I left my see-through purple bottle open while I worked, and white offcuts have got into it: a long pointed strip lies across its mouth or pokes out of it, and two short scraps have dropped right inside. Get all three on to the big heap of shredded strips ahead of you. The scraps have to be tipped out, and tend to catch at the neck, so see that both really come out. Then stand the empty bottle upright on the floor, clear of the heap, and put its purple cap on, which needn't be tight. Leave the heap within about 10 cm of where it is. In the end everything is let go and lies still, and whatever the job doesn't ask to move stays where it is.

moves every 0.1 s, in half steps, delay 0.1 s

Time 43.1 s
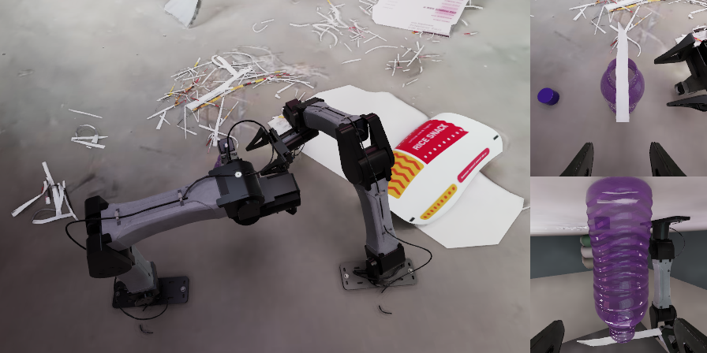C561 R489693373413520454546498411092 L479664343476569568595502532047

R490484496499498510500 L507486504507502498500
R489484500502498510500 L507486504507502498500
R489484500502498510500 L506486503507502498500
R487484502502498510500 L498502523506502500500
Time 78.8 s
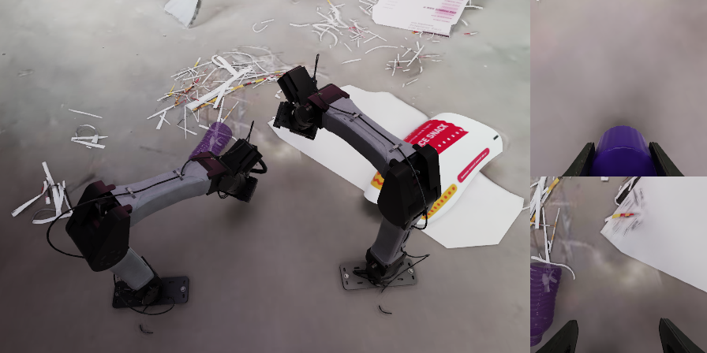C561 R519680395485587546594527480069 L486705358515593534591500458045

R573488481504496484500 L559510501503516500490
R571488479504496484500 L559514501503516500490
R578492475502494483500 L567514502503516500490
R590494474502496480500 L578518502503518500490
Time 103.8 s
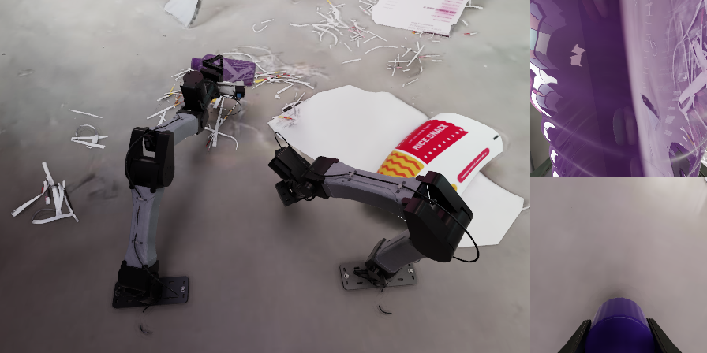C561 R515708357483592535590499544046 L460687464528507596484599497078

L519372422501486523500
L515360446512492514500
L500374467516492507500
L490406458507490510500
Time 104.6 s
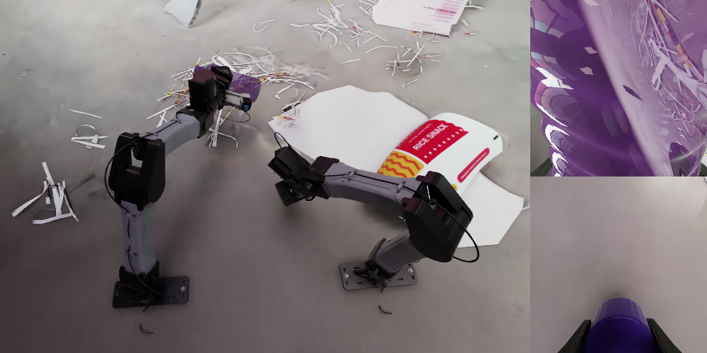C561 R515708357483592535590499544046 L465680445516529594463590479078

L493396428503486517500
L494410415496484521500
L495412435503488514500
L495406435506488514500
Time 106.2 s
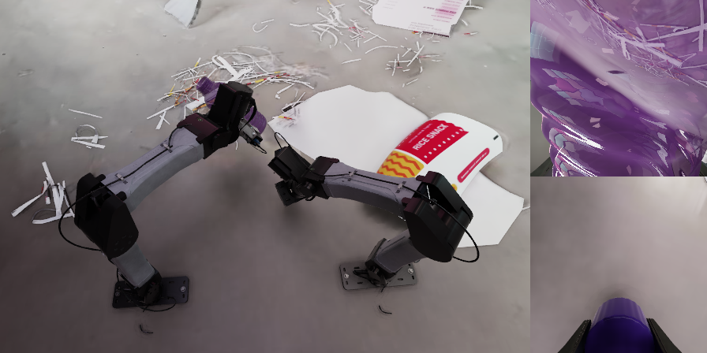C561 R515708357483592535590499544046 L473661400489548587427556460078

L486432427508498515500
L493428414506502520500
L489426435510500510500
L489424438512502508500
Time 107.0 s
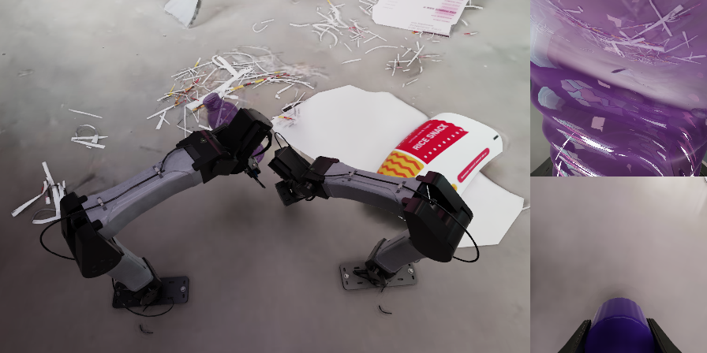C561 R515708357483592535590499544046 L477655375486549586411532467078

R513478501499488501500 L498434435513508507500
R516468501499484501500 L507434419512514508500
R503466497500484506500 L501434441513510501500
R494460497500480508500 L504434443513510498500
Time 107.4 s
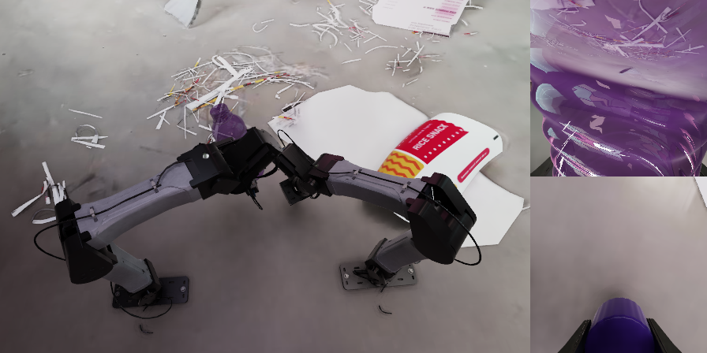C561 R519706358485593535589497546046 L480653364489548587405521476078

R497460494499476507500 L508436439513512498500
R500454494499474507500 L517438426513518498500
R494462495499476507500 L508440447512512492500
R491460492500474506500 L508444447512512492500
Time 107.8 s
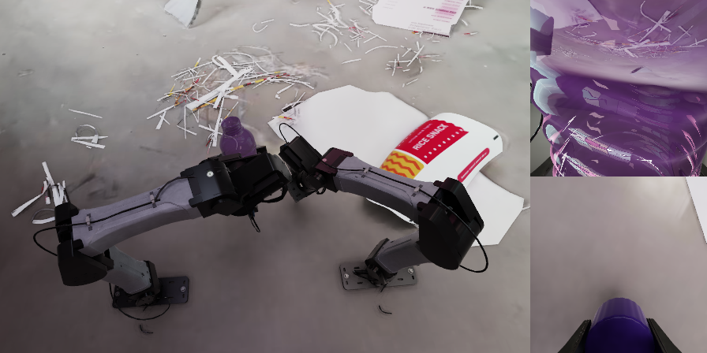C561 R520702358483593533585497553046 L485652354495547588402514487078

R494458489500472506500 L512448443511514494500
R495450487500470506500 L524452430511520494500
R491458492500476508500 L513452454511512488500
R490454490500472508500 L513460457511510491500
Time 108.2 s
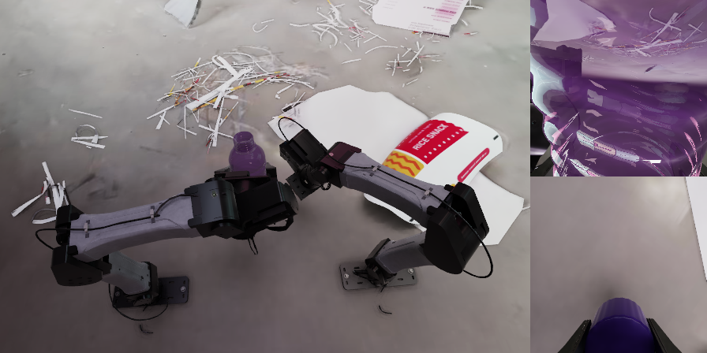C561 R521696357480593530578497562046 L491651343505546589400508501078

R494450486499466507500 L515470451510512495500
R492450485502468507500 L518474451508514497500
R488440483503462508500 L523492455510512498500
R491438478502456507500 L525510458511510502500
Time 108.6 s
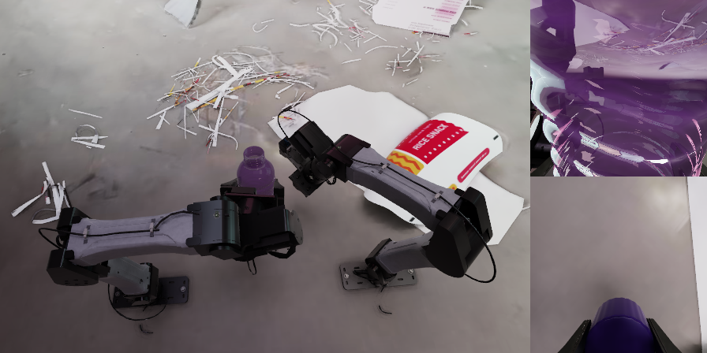C561 R522691356478594527571497570046 L495651335512544589401506510078

R488448483500464508500 L517512470509506503500
R485448481502462510500 L516534480513500504500
R488446475500458508500 L517544488517496502500
R489452476500462508500 L515540490516496501500
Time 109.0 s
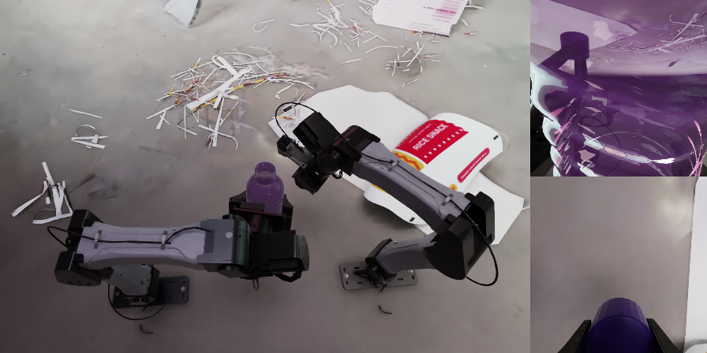C561 R523684354475594522559497581046 L500656329515542590401501516078

R485452478502464510500 L507548498520492499500
R486456474500464508500 L500550506524488495500
R485452472502464510500 L496562510528486496500
R485462478502470510500 L497544509523490496500
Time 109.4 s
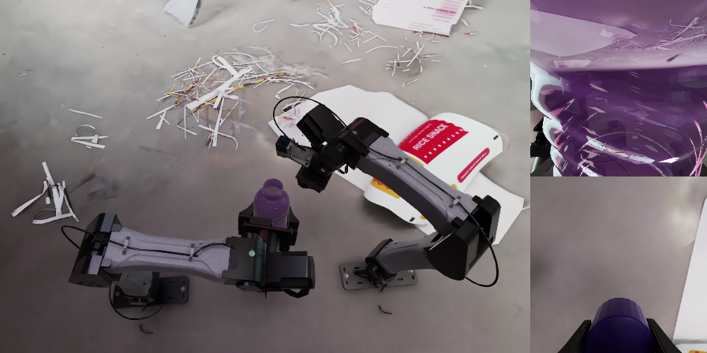C561 R523677351471594518544496590046 L502670328511534593401495513078

R486464476500470508500 L501538517525488491500
R488462472500468508500 L504536525531486485500
R485458469500464508500 L504552534535482486500
R482468475499470510500 L497538530529484492500
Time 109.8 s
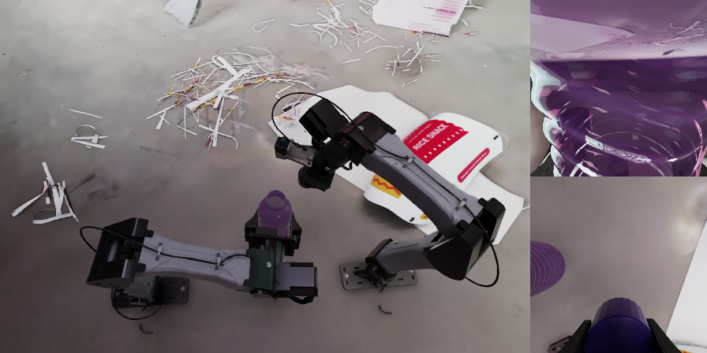C561 R523672348469594515533496594046 L505682329508524597400497509078

R481466468499464510500 L491524524521488492500
R480460460497456509500 L491514519515492490500
R474456454497448509500 L491520516511494491500
R469460454496446510500 L489530515508494497500
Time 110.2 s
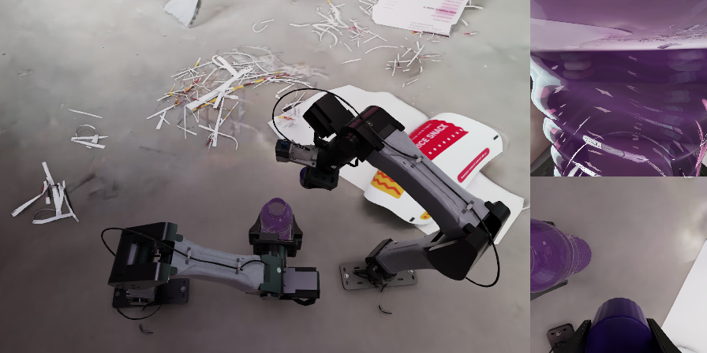C561 R524667345467594511520495598046 L505688330505518598400499506078

R464472450495444509500 L488524513508496500500
R461476448493444507500 L491516513507496498500
R459482448493444507500 L489500515507496501500
R454488449492446509500 L491492513507494501500
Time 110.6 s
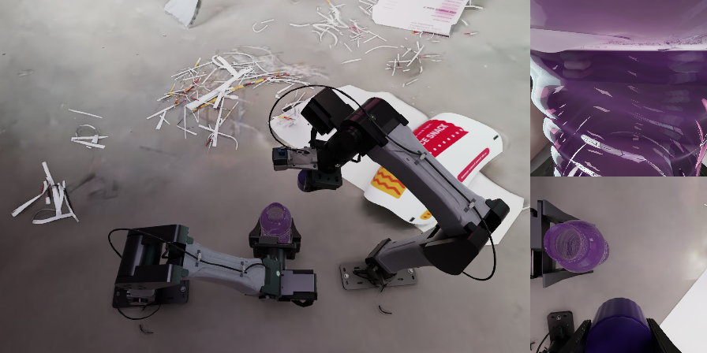C561 R521661339465594503497496600046 L504694331506517598400501506078

R452500449490450507500 L491488513507494501515
R447506448488454508500 L493486513507494498515
R459506459489466506500 L498478496505496491510
R473502470489478506500 L499476480505498491500
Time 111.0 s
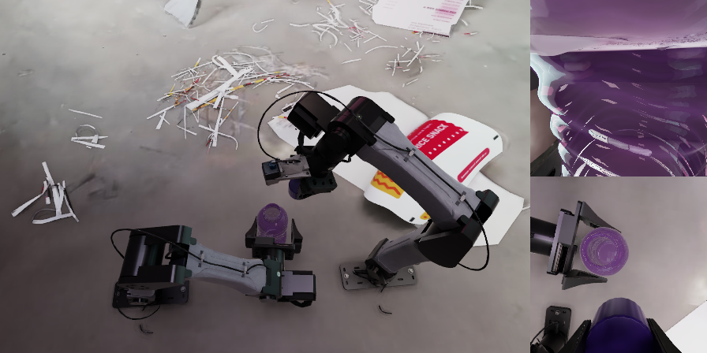C561 R515662333465593492474498596046 L502695331504517599400493505092

R482498478492486506500 L507472454502504483500
R484496479492490506500 L516468430499512472500
R485498481492490506500 L518470434497510468500
R485498481492492506500 L515474443493510469500
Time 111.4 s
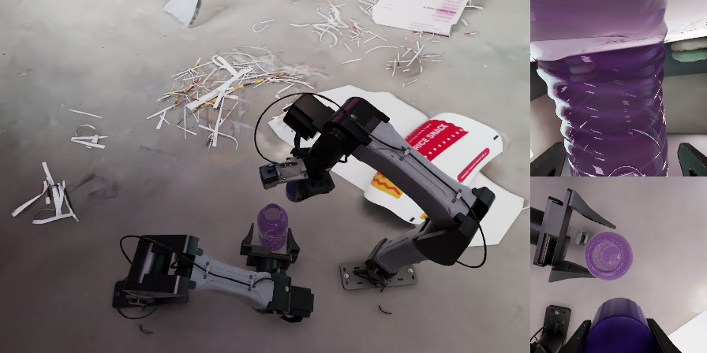C561 R515662333465593491472498596046 L501692323508516598401487510092

R485498481492492506500 L512482451491508472500
R485498481492492506500 L507482454491508481500
R485498481492492506500 L504478460491508483500
R485498481492492506500 L506476467491506483500
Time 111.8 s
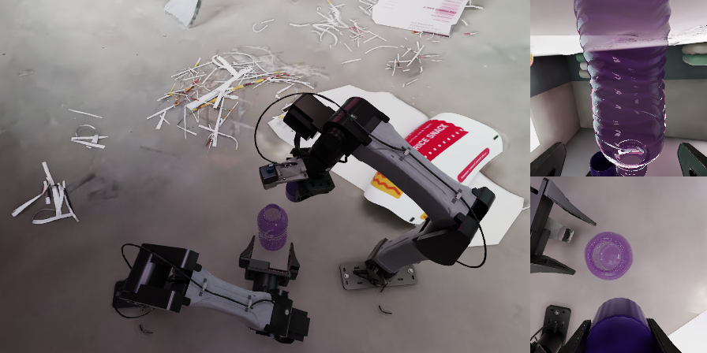C561 R515662333465593491471498596046 L502691314516517597402493517092

R485498481492492503500 L505474480492502485500
R485498481493492504500 L504472484492502485500
R487500485493494504500 L505470486491502483500
R490500488493494504500 L504470481492504485500
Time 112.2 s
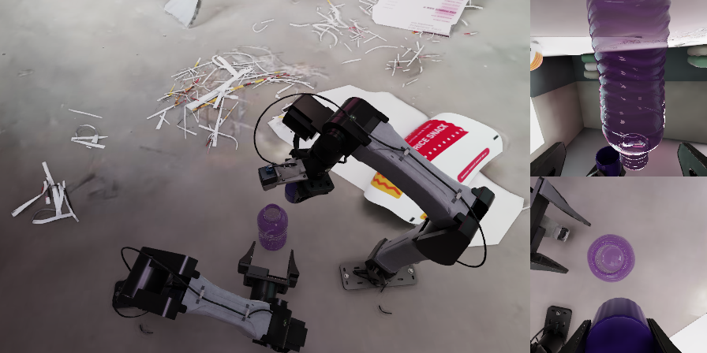C561 R514661332464593490470499595046 L502691311519518597402493520092

R490500488494494503500 L504468481491504486500
R491502489494494503500 L502468483491504486500
R491502489494496503500 L501468487492502488500
R491502489494496503500 L501470490492502488500
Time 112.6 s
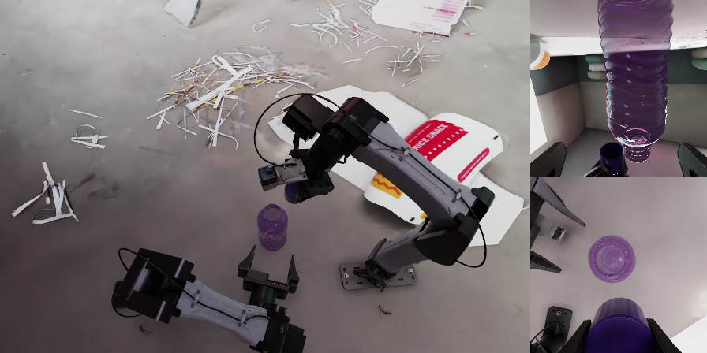C561 R514661332464593490470499595046 L503690308522519596403495523092

R491502489494496503500 L501472496494500489500
R491502489494496503500 L501472499494498489500
R491502489494496503500 L500472500494498489500
R493502490496496502500 L501474499494498489500
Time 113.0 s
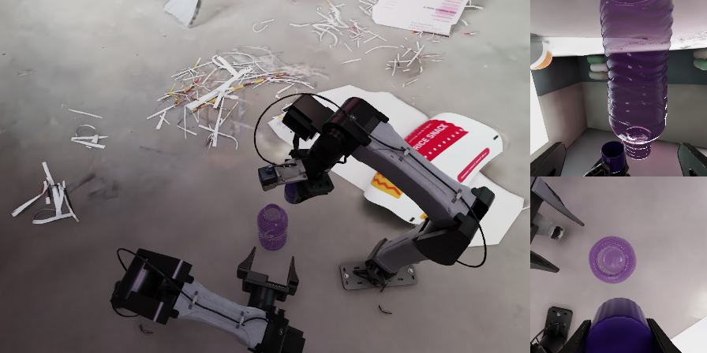C561 R514661332463592489469499595046 L503690307522519595403495524092

R494502495 L503474500494498486500
R497504497 L503474500494498486500
R499504499 L503474500494498486500
L503474500494498486500
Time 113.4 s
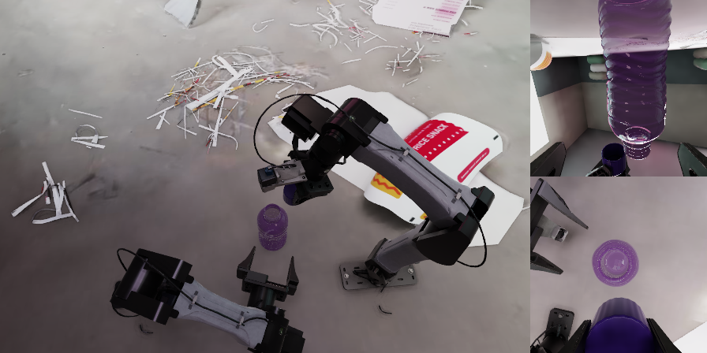C561 R513661331463592488468500595046 L503690307522520596403494524092

R499504499 L503474500494498486500
R499504499 L504474498495500487500
L501482499497500492500
L500492500
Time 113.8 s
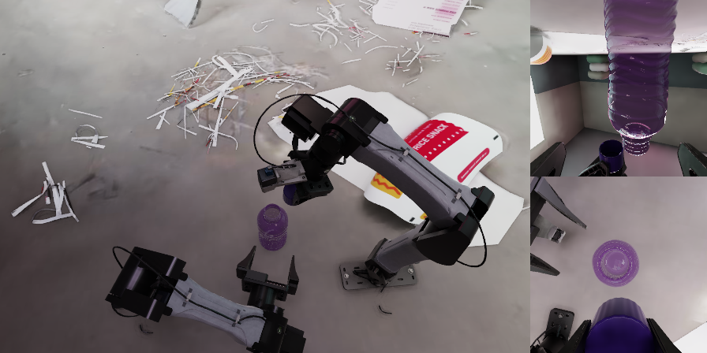C561 R513661331463592488468500595046 L503688307523520595403499523092

R499504501
hold
hold
hold
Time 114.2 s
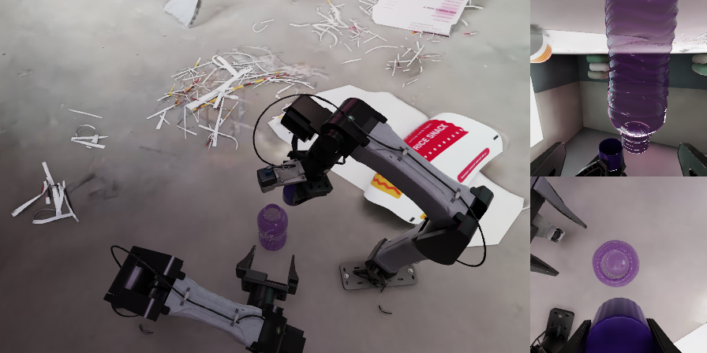C561 R513661331463592487468500595046 L503687307523520595403500523092

hold
R483502492499500499490
R467500486
R448500479
R441494481501506501490
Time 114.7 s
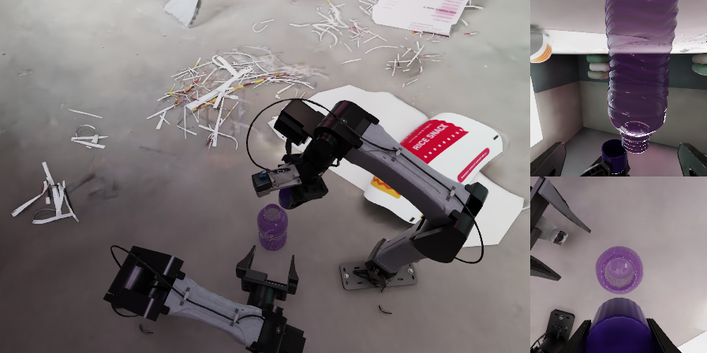C561 R508663328464592484464502593046 L503687307523520595403500523092

R451496485501510501490
R466502493503512500490
R483504503503512497490
R496506507504510496490
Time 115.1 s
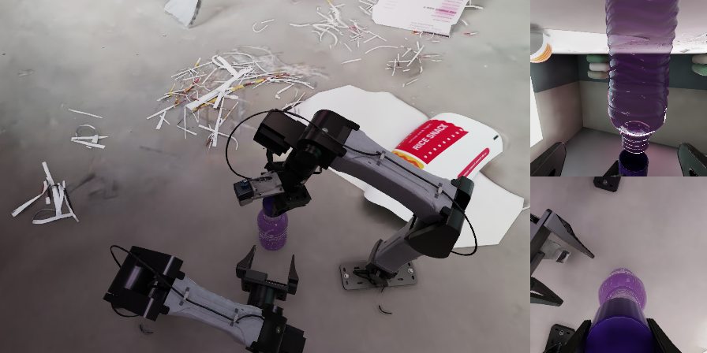C561 R501663324462591484464502593046 L503687307523521595403500523092

R500510511504510496490
R502514510506508497490
R506520508504508496490
R509526505503506494490
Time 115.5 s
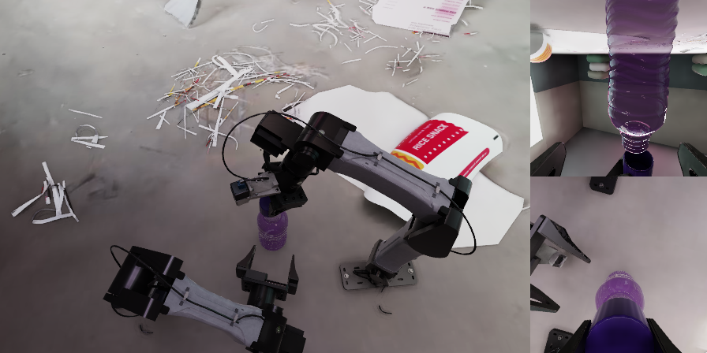C561 R500665325462591485465501594046 L503687307523521595403500523092

R510528504503506497490
R510530504503506497490
R514532502503506497490
R514524502504506498490
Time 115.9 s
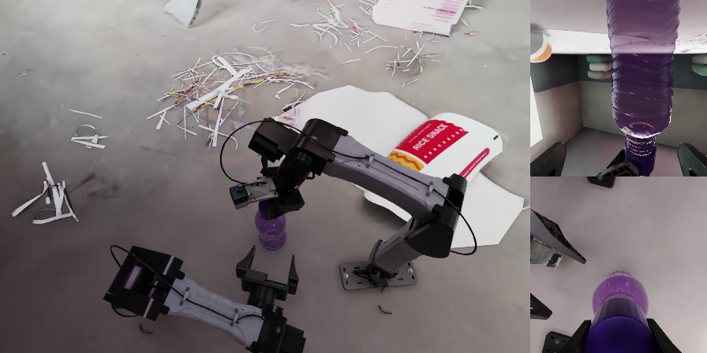C561 R499670325464592484465503594046 L503687307523521595403500523092

R514512502506506500490
R514508502504514501490
R513512504506520500490
R511516502504522498490
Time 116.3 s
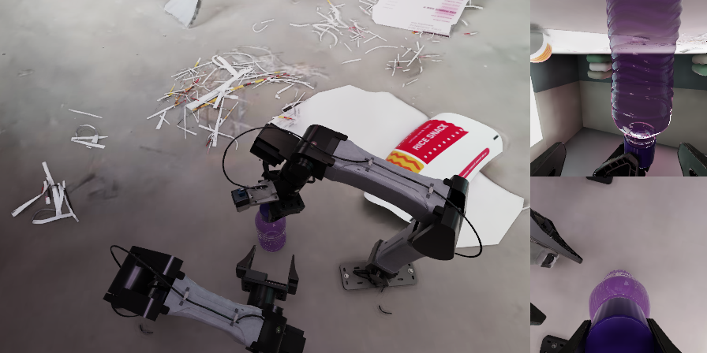C561 R500673325462591485467502594046 L503687307523521595403501523092

R510518504503534497490
R509522505503544494490
R509524508501554493490
R509526511500558492490
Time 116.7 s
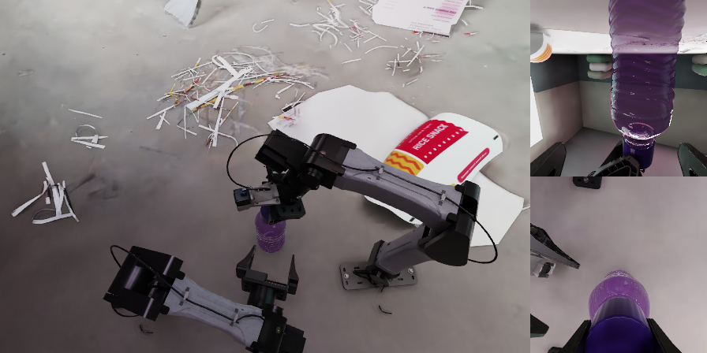C561 R500673324458591493482499598046 L503687307523521595403501523092

R509526511498562490490
R509526511498562490490
R509526511497564492490
R510526512497564492490
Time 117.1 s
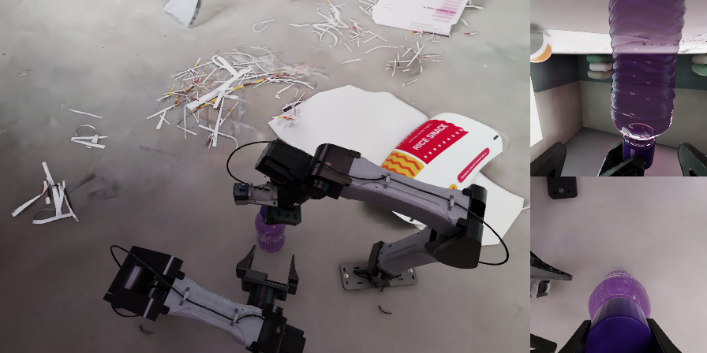C561 R500673324458591502504500600046 L503687307523521595403501523092

R510526512497566492490
R510526512498566493490
R510526512498566493490
R512526514498566493490
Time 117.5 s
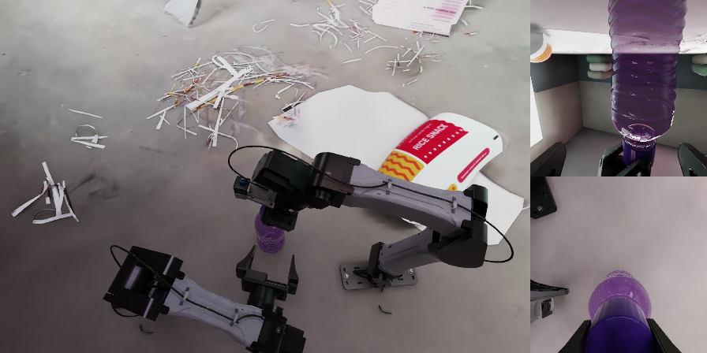C561 R499673324460591513533501594046 L503687307523521595403501523092

R512524517500566492490
R512524517500568492490
R511524518500568492490
R511524518500568492490
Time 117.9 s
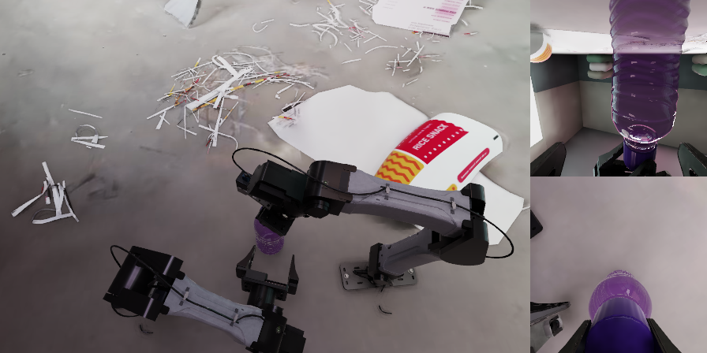C561 R499673324464591521553502585046 L503687307523521595403501523092

R512524517500568492490
R512524517501568493490
R512522517501568493490
R513522515500568494490
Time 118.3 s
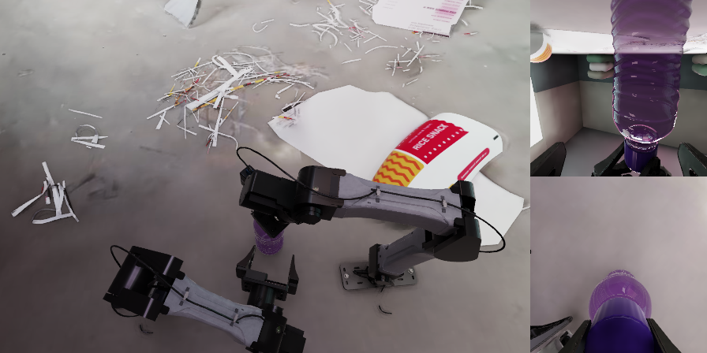C561 R499673324471591529574502568046 L503687307523521595403501523092

R512522514500568494490
R512522514500568494490
R510522512500568494490
R510522512503568494490
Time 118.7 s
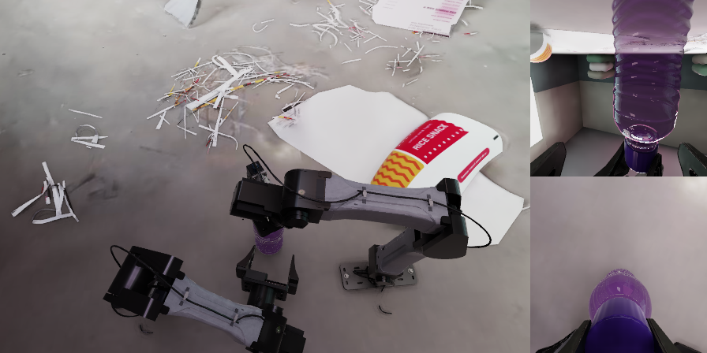C561 R499673325481592535590502544046 L503687307523521595403501523092

R509520514503566494490
R502510510504562501490
R503510508504554501490
R505510510504544498490
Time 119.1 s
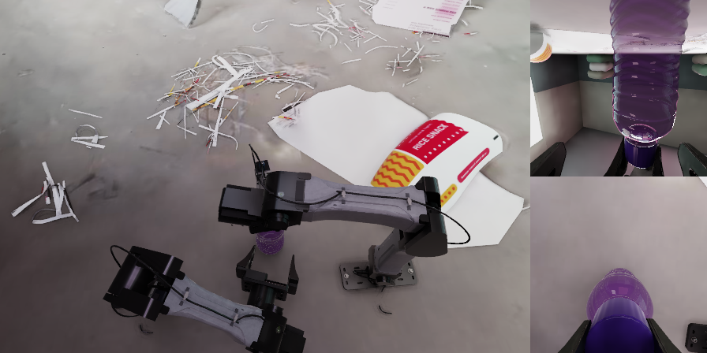C561 R500675325493592538598501518046 L503687307523521595403501523092

R506510511506530497490
R506510511506520497490
R507510510504512496490
R506510508505510494490
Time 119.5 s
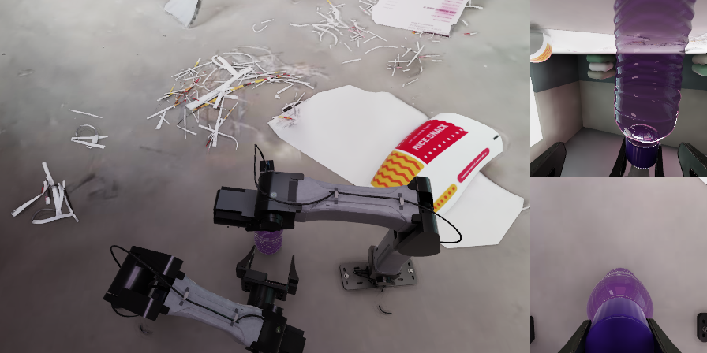C561 R499675326496592538600502506046 L503687307523521595403501523092

R506510508505508494490
R506510508505508494490
R506510508504508493490
R507510510504508493490
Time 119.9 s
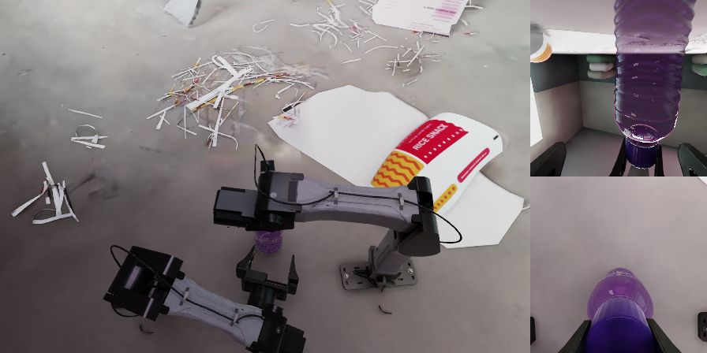C561 R499675326496592538600502505046 L503687307523521595403501523092

R504506504503504497490
R503502500500500500490
R504502501500500500538
R506502500500500497538
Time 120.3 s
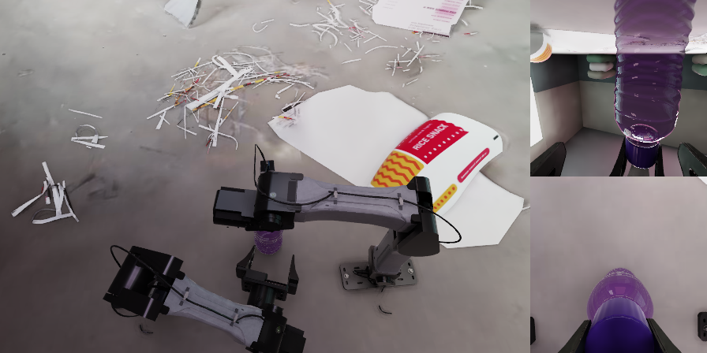C561 R499675325496593538600502505053 L503687307523521595403501523092

R506502503501500499522
R507500507
R507500510506500497500
R507498510507502498500
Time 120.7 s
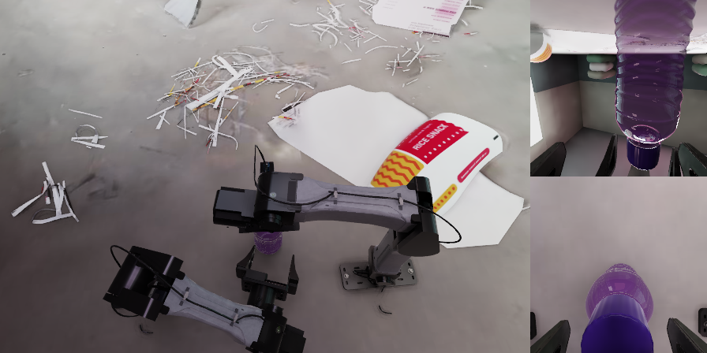C561 R499675324496593535600503505082 L503687307523521595403501523092

R507490507507500498500 L501506493497500500500
R507480504510500498500 L501512484493502502500
R508458494517492499500 L502520472489504503500
R505438491521488504500 L502526466486504506500
R500442500524490506500 L500524473489504506500
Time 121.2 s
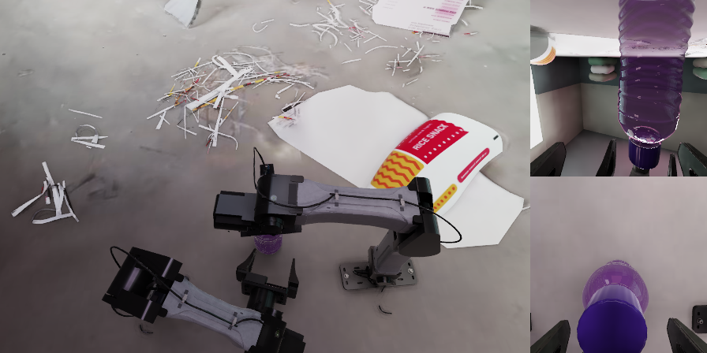C561 R500674321497593535600500509082 L503688304524524594403502525092

R500442508526490508500 L499522477490502507500
R505442513529490508500 L497522483495502509500
R505440513529490508500 L497520483495502509500
R506442514527490509500 L497520486495502509500
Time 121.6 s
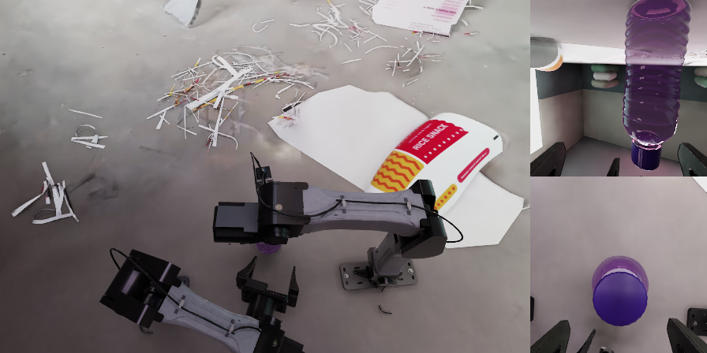C561 R499669319493591541599500516082 L503690301526529592404503526092

R506444517524492509500 L498520487496502507500
R508450518522496509500 L498516490499502507500
R508450518522496509500 L498516490499502507500
R509450517522494509500 L498516490499502507500
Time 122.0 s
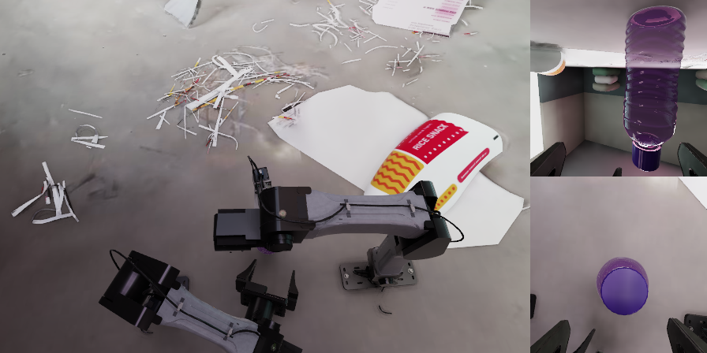C561 R499666318491589545598499521082 L503691299526531591404502527092

R509448514523494511500 L498518490499502507500
R510446515523494511500 L498518490497502509500
R511448518520496511500 L500518492499500507500
R509454519517498511500 L498516496499500507500
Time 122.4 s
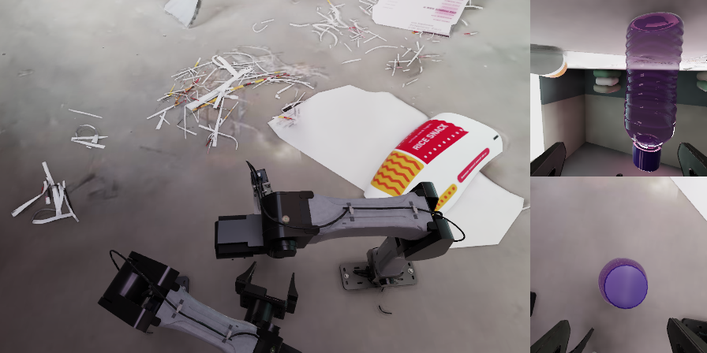C561 R499664317489587548597498525082 L503692298527533591404502528092

R511458521515500511500 L501514496
R509462519515500511500 L500514497502500507500
R509462519513502509500 L500514497502500507500
R509462519513502509500 L500514497503500506500
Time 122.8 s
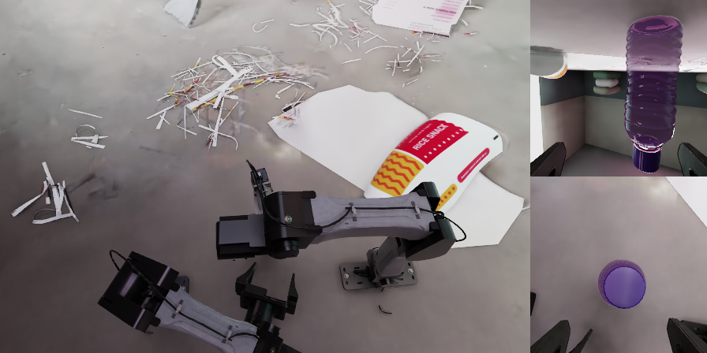C561 R499663317488586549596498526082 L503692298527534590404503527092

R509464519512502511500 L499514499502502507500
R509466519513502509500 L499514499502502507500
R509466519513502509500 L499514499502500507500
R509466519513502509500 L496514499503500508500
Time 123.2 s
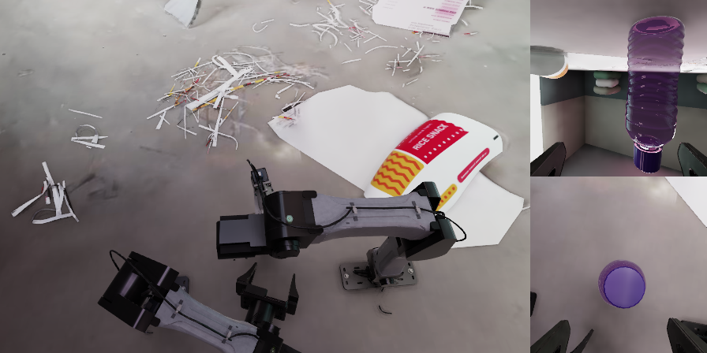C561 R499662317488586549596498527082 L503692297527534590404503528092

R509466519513502509500 L497514500503500506500
R509466519513502509500 L497514500503500506500
R508470515512502508500 L497514500503500508500
R506478511509502505500 L497512500503500508500
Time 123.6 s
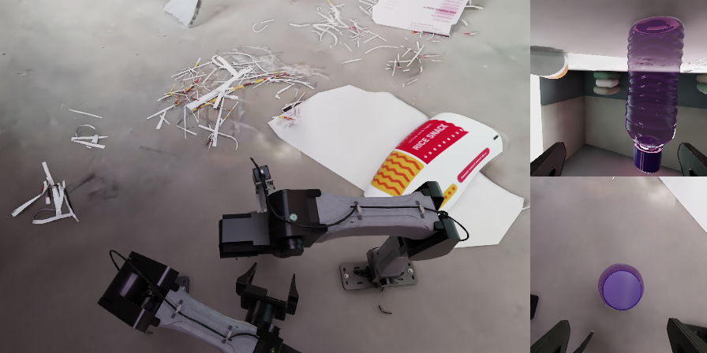C561 R500659318486584552597500526082 L503692297527534590404503528092

R502490507 L497514500502500507500
R500496503 L497514500503500506500
L497514500503500506500
L497512500503500506500
